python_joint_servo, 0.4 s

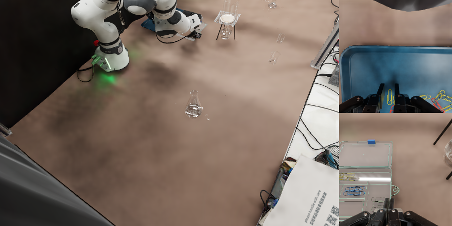R joints -12 49 47 -151 -12 205 -62, 286 -104 22, -1 65 -76, 100 1 0, 3. L joints -118 38 24 -111 -23 144 104, -42 -84 25, 1 1 -100, 6 100 1, 20. Camera 845 -1142 900, -36 44 -82, 83 55 -7
right.servo_j([-0.208, 0.860, 0.826, -2.640, -0.208, 3.579, -1.074])
right.gripper.move(0.003)
left.servo_j([-2.063, 0.668, 0.410, -1.939, -0.402, 2.507, 1.813])
left.gripper.move(0.020)

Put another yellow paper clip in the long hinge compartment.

right.servo_j([-0.213, 0.860, 0.826, -2.643, -0.211, 3.579, -1.074])
right.gripper.move(0.000)
left.servo_j([-2.056, 0.680, 0.403, -1.934, -0.409, 2.517, 1.824])
